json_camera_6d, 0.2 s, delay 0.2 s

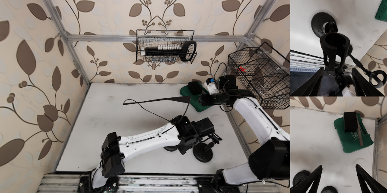R 363 21 751, -9 10 99, 99 -13 10, 79. L 207 227 610, 30 48 82, 80 -60 6, 67. Camera 802, 0 -63 -77
{"right": {"position": [0.363, 0.021, 0.751], "rotation": [-0.141, -0.987, 0.083, 0.986, -0.132, 0.103], "gripper": 0.079}, "left": {"position": [0.207, 0.227, 0.610], "rotation": [-0.517, -0.640, 0.568, 0.800, -0.597, 0.055], "gripper": 0.067}}

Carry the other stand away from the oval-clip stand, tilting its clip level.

{"right": {"position": [0.363, 0.021, 0.751], "rotation": [-0.141, -0.987, 0.083, 0.986, -0.132, 0.103], "gripper": 0.079}, "left": {"position": [0.203, 0.225, 0.613], "rotation": [-0.519, -0.655, 0.549, 0.806, -0.589, 0.059], "gripper": 0.063}}
